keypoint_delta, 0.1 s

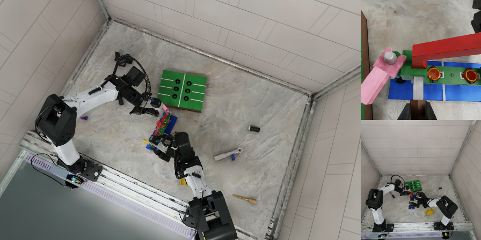R -110 931 147, -79 49 37, -43 0 -90, 46. L -109 921 277, 65 68 -34, -40 -8 -91, 15. Camera 1012, 0 97 26, 100 0 0

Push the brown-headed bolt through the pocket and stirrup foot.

R500500500481500459520500541 L509500498507500513496497486
